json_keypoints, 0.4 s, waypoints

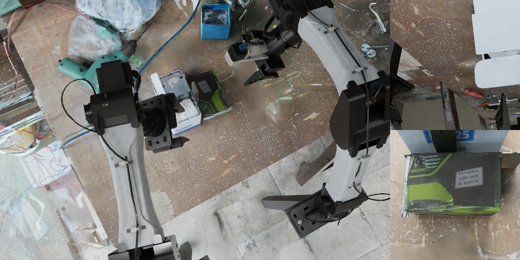R 397 -179 121, 4 64 -76, 99 -11 -4, 71. L 330 25 205, -18 -55 -82, 94 -34 2, 64. Camera 179 76 986, 16 -9 -98, -48 -88 0
{"right": {"points": [392.5, -256.2, 212.5, 352.5, -173.8, 122.8, 442.4, -184.1, 119.0]}, "left": {"points": [351.7, 91.0, 302.8, 369.1, 11.0, 205.6, 290.3, 39.4, 204.2]}}

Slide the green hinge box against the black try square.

{"done": true}
